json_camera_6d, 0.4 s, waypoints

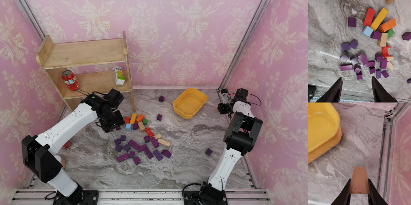R 431 37 1019, -7 6 100, 99 -14 8, 28. L -188 123 801, 10 49 86, 88 -45 15, 52. Camera 886, 0 -64 -77
{"right": {"position": [0.431, 0.037, 1.019], "rotation": [-0.147, -0.988, 0.047, 0.986, -0.143, 0.081], "gripper": 0.028}, "left": {"position": [-0.188, 0.123, 0.801], "rotation": [-0.463, -0.746, 0.478, 0.881, -0.448, 0.154], "gripper": 0.052}}

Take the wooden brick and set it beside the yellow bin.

{"right": {"position": [0.426, 0.055, 1.028], "rotation": [-0.127, -0.987, 0.097, 0.987, -0.116, 0.114], "gripper": 0.023}, "left": {"position": [-0.188, 0.123, 0.801], "rotation": [-0.464, -0.746, 0.478, 0.880, -0.448, 0.155], "gripper": 0.052}}
